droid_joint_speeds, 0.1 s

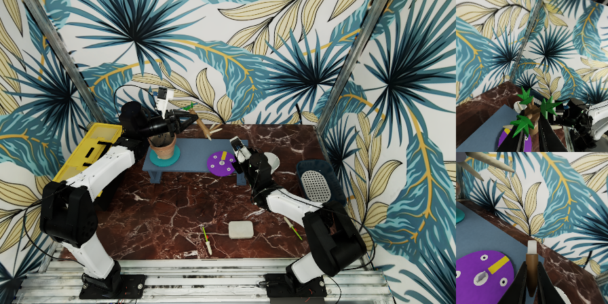R joints 26 87 44 36 9 -22, 431 -119 226, 94 30 -14, 33 -86 39, 15. L joints -15 101 83 25 56 -30, 440 41 373, 31 -95 6, -87 -26 42, 16. Camera -115 -56 882, 62 -2 -78, -1 -100 2

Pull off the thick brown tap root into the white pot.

[-0.29, -0.01, 0.04, -0.31, -0.05, -0.07, 1.00, -0.16, -0.17, -0.13, -0.36, -0.47, 0.29, 1.00]
